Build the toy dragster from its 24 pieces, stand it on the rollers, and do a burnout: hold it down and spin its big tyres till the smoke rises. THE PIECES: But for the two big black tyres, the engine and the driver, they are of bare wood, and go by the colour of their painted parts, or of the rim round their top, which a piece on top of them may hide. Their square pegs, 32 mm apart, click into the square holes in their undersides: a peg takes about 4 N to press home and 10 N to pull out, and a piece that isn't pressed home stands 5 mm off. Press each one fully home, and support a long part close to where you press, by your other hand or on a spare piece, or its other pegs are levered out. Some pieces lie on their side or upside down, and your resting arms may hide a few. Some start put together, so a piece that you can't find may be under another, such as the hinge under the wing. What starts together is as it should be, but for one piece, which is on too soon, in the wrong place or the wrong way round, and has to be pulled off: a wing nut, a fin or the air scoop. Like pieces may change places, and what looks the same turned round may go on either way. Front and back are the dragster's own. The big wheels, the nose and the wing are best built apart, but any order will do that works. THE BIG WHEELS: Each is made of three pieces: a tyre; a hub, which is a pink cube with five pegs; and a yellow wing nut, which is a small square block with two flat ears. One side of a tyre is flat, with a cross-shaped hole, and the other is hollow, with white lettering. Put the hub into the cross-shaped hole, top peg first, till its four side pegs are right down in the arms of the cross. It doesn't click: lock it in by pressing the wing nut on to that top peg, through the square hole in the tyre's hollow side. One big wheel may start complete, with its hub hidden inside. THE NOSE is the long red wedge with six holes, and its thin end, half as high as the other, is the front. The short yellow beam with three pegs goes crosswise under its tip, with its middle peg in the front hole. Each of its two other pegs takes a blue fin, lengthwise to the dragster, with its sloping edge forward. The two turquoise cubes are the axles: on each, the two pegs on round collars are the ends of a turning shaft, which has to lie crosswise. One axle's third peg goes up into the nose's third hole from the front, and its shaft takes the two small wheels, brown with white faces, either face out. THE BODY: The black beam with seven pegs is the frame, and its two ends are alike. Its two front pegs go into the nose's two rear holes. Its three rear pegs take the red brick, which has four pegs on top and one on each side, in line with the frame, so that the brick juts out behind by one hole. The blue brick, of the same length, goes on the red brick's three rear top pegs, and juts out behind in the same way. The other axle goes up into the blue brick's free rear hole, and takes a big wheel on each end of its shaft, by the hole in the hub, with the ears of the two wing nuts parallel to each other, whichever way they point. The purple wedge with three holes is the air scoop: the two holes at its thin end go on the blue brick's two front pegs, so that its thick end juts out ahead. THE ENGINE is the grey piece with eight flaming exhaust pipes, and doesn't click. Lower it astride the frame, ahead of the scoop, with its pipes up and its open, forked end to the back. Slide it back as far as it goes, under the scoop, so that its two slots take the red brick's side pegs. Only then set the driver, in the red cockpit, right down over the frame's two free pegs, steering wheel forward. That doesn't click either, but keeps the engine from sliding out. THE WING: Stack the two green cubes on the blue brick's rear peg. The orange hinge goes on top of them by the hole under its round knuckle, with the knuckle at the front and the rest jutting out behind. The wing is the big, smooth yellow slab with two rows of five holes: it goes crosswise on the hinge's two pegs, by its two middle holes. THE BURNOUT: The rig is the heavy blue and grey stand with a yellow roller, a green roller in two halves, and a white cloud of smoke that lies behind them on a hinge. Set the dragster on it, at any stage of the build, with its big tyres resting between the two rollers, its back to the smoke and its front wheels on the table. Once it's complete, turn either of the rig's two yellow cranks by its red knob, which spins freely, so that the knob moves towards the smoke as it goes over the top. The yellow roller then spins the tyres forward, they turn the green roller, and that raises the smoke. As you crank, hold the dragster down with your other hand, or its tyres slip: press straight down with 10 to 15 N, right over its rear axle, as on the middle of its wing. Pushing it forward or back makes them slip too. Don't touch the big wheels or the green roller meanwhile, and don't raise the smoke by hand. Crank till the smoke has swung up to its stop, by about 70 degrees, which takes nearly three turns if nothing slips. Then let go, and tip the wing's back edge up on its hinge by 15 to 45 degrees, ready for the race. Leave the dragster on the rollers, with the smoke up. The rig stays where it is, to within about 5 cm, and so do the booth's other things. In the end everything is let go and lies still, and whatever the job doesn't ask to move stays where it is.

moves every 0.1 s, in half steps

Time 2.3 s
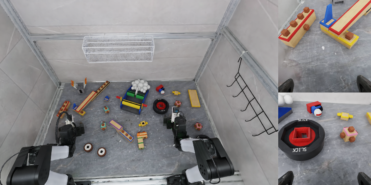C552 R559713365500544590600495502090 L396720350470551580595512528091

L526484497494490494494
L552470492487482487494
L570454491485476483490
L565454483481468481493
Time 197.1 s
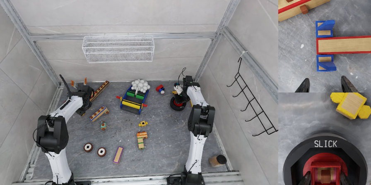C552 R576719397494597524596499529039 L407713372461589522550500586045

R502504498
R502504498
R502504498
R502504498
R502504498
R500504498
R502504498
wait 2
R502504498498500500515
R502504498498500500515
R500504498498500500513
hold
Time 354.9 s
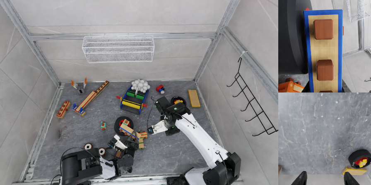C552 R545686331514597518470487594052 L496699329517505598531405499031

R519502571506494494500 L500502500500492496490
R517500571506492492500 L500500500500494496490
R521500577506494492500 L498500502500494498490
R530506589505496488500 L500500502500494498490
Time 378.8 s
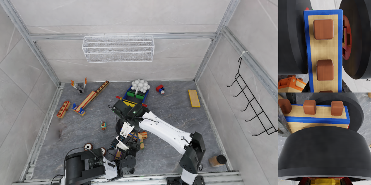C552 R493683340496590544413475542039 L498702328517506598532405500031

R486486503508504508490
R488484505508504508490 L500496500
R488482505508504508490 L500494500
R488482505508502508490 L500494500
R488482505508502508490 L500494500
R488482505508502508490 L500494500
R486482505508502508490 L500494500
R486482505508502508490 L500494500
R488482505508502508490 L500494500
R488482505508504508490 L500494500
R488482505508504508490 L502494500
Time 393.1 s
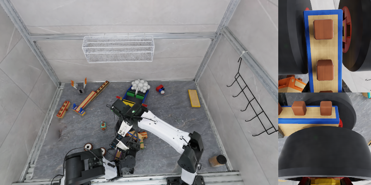C552 R491682341495589545414473544039 L498701328518505598531405499031

R502486496
R500488498
R498492498
R498492498
R498492498
R498490498
R498492498
R498492498
R500490500
R500492500
R500490500
R500490500
R500492500
R500492500
R500492500
R500492500
R500496500
R500500502
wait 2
R498504500498500500490 L502500500
R498508500 L502498500500500498490
R496512498 L504494500
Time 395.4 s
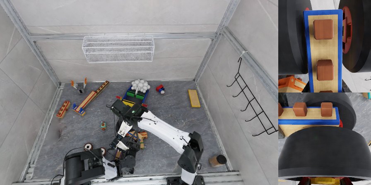C552 R491682341495589545414473544039 L498701328518505598531405500031

R494516496496500500490 L508490500502502496490
R494520496494498498490 L510486498
R492524494492498498490 L510482498502504494490
R492526492492498498490 L510482498502504494490
R492528492492498498490 L512482499502506494490
R492528492492498498490 L512482499502506494490
R492528492492498498490 L512482499502504494490
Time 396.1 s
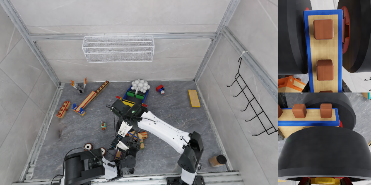C552 R491682341495589545414473544039 L498701328518505598530405499031

R494522494494498498490 L508488498502504496490
R494518498496498498490 L504492500500502498490
R496510500498500500490 L502498502500502500490
R498506502 L500502502500500502490
R498502504500500500490 L498506500
R498504502 L498506500
R498502504 L498506500
R498504502 L498506500
R498504502 L500506500
R498504502 L500506500
R498504502 L500506498
R498504502 L500506498
R498502504 L500506500
R498504502 L498506500
R498504502 L498506500
R498502502 L500506500
R498504502 L500506500
R498502502 L500506498
R496512496496500500490 L504492498500502498490
R494522490492498498490 L510478498502504494490
R493530488490498498490 L512472499504504492490
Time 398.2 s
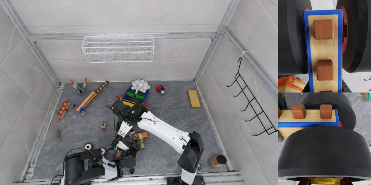C552 R491683341495589544414473544039 L499701328518505598530405499031

R493536486488496495490 L516466499506506490490
R495532486490496496490 L516466499506506490490
R495532486490496496490 L514466499504506490490
R495530486490496496490 L514468499504506490490
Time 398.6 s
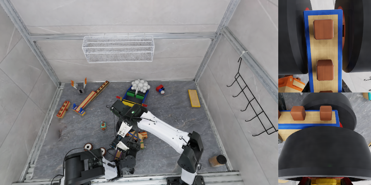C552 R491683341495589544414473544039 L499701328518505598530405499031

R495528486490496496490 L514468499504506490490
R497528486490496496490 L514466499506506490490
R497528486490498496490 L514466499506506490490
R497528486490498496490 L514466499506506490490
R497528486490496496490 L514466501506504490490
R497528486490496496490 L514466501506504490490
R497528486490496496490 L514468501504504490490
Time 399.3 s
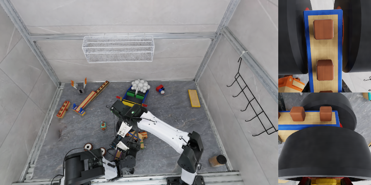C552 R490684341495589544415473544039 L499700328518505598530405499031

R497528486490496496490 L514468501504504490490
R497528486490496496490 L514468501504504490490
R497524486490498496490 L512468501504504490490
R497524486490498496490 L512470501504504490490
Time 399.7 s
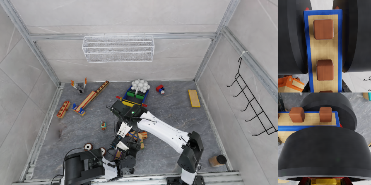C552 R490684341495589545415473544039 L499700328518505598530405499031

R497524486490496496490 L512470501504504490490
R497524486490496496490 L512470501504504490490
R497524486490498496490 L512470501504504490490
R497524486490498496490 L512470501504504490490
R497524486490498496490 L512470501504504490490
R497524486490496496490 L512470501504504490490
R497524486490496496490 L512470501504504492490
R497524486490496496490 L512472501504504492490
R497524486490496496490 L512472501504504492490
R497524486490496496490 L512472501504504492490
R497524486490496496490 L512472501504504492490
R497524486490496496490 L512472501504504492490
R497524484488496495490 L512472499504504492490
R497524484488496495490 L510474498504504492490
R497526484488496495490 L510476498504502492490
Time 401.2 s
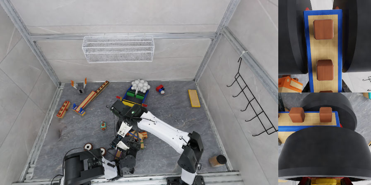C552 R491683341495589545415473544039 L499699328518504598529404499031

R495528484488496495490 L508478498504502492490
R495530484488496495490 L508478498504502492490
R495530484488496497490 L508480498504502494490
R495530484488496495490 L508480498504502494490
R495530484488496495490 L508480498504502492490
R495530484488496497490 L508480498504502492490
R495530484486496495490 L508480496504502492490
R495532484486496495490 L508480496504502492490
R493530484488496497490 L508480498502502492490
R493532484486496497490 L508482496502502492490
R493532484486496495490 L508482496502502492490
R496514494496498498490 L500498498500500498490
R500496504504500500490 L492514500498498502490
R504482510508502502490 L482530501496494508490
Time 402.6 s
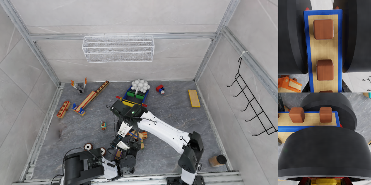C552 R491683341495589546415473544039 L499699328518504598529404499031

R505472514512504505490 L476542501493492512490
R507464518516504505490 L470552503491490516490
R507464518514504507490 L470552503491490516490
R505464518514504507490 L470552501491490516490
R505466516514504505490 L472554499491490516490
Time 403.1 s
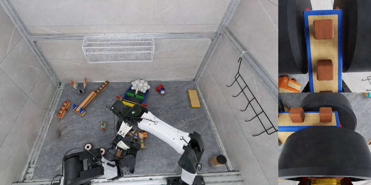C552 R491682341495588546415472544039 L499699328518504598529404498031

R503474514512504505490 L476546497491492514490
R503480512508502504490 L480540499493494512490
R501482512508502504490 L480540499493494512490
R503482512508502504490 L482536499494494510490
R504480510508502504490 L486530497496496508490
R504478510508502504490 L488524497496496506490
R504478510508502504490 L490520500498496504490
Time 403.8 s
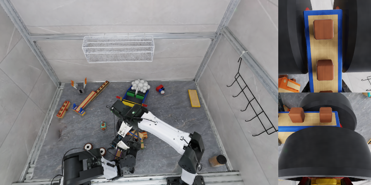C552 R491682341495588547415472544039 L499698328518504598529404498031

R504480510508502504490 L492520500
R504482510506502504490 L490522500
R502484510506502502490 L490524500496496504490
R502486510506502502490 L488526497496496504490
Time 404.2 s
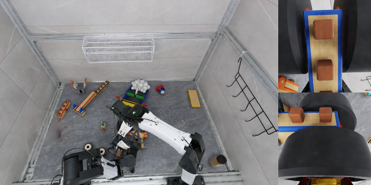C552 R491681341495588548415471544039 L500697329518503598528404498031

R502486510506502504490 L488526497496498504490
R502486510506502504490 L488526497496496504490
R502486510506502502490 L488526497496496504490
R502486510506502502490 L488526497496496504490
R502486510506502504490 L488526497496496504490
R502486510506502504490 L488526497496496504490
R502486510506502504490 L488526497496498504490
R502486510506502502490 L488526499496498504490
R502486510506502502490 L488526497496498504490
R502486510504502502490 L488526497496498504490
R502486510504502502515 L488526497496496504490
R502486510506502502515 L488526497496496506490
R500486510506502502514 L488526497496498506490
R504488508 L488526499496496506490
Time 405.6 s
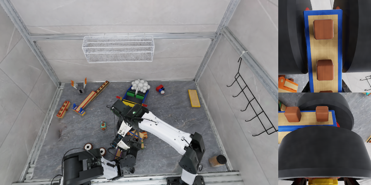C552 R491681342494587548415470544052 L500697328519503598527404498031

R504488506 L488526499496496506490
R504488506 L486526499496496506490
R504488506 L486526499496496506490
R504488506 L486526499496496506490
R504488506 L486526499496496506490
R504488506 L488526499496496506490
R504490506 L488526499496496508490
R504490506 L488526499498498508490
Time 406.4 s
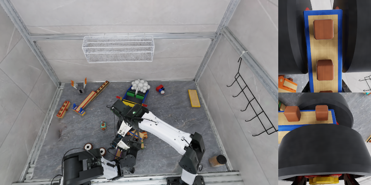C552 R491681342494587548415470544052 L500697328519503598526403498031

R504490506 L488526499498498510490
R504490504 L488526499498498510490
R502490504 L490526500496498510490
R500490502 L490528500495498512490
R500490502 L490528500495498512490
R502490502 L490528500495498512490
R502490504 L490528500495498512490
R502490504 L490528500495498512490
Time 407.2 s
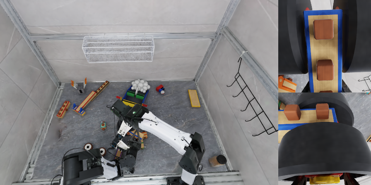C552 R491680342495587549415470544052 L500697328519503598525403498031

R500490502 L490526500497498512490
R500490502 L490526500497498512490
R500490502 L492522500498498510490
R502490504 L494520502498498510490
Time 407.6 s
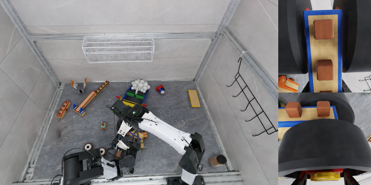C552 R491680342495587549415471544052 L499698328519503598526403498031

R500490504 L494520502498498510490
R500490504 L494520502498498510490
R500490502 L494520502498498510490
R500490502 L494520502498498510490
R500492502 L496520500498498510490
R500492502 L496516500498498508490
R500490504 L498514500498498506490
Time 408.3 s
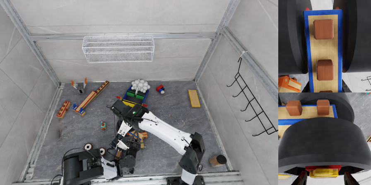C552 R491680342495587549415471544052 L499699328519504598528404499031

R500492504 L496512500
R502490504 L498510500
R500492502 L496508502
R500492502 L496508502
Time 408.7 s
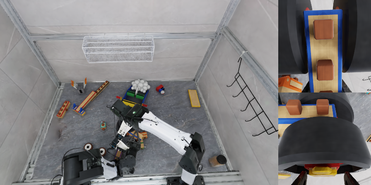C552 R491680342495587549415470544052 L499699328518505598529404499031

R500492502 L496508502
R500492504 L498508500
R500492504 L498508500
R500492502 L498508500
R500492502 L496508502
R500492502 L496508502
R500492504 L496508502
R500492504 L498508500
R500484498 L498508500
R499466482498500502500 L498508500
R500442464496498500500 L498508500
R500428446492498500500 L498508500
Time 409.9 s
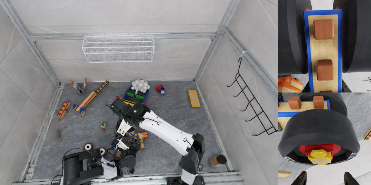C552 R490673340492587550416468543052 L499700328518505598529404500031

R507438438490498496500 L498506500
R514468447486500491500 L500504502
R518500465487502487500
R513520481489502487500
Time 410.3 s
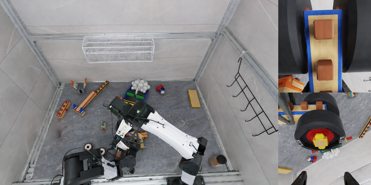C552 R491663334492587548415468543052 L498700328518505598530404500031

R507526488490500490500
R498522492494500494500
R496518494494500496500
R496518496494500496500
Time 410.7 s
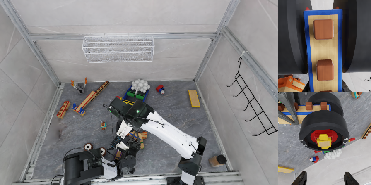C552 R492664333494588547415470544052 L498700328518505598530405500031

R496518496496498496500
R494518496
R494518496
R494518498
R494518498
R494518498
R494518496
R494518496
R494518498 L504490500502502498490
R494516498 L510474500504502496490
R494516498 L512466501504504494490
R494516498 L512466501504504494490
